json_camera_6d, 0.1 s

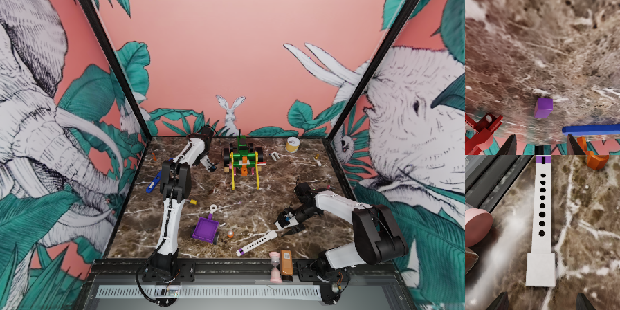R 206 320 816, -65 66 38, -44 -73 52, 53. L -206 29 1038, -39 36 85, -56 65 -52, 40. Camera 880, 2 -63 -77
{"right": {"position": [0.206, 0.320, 0.816], "rotation": [-0.621, -0.177, -0.763, -0.436, -0.732, 0.524], "gripper": 0.053}, "left": {"position": [-0.206, 0.029, 1.038], "rotation": [0.735, 0.676, 0.054, -0.555, 0.645, -0.525], "gripper": 0.040}}

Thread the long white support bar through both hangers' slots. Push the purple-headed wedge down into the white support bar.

{"right": {"position": [0.207, 0.322, 0.815], "rotation": [-0.621, -0.183, -0.762, -0.435, -0.728, 0.530], "gripper": 0.054}, "left": {"position": [-0.206, 0.029, 1.038], "rotation": [0.735, 0.676, 0.054, -0.555, 0.645, -0.525], "gripper": 0.040}}
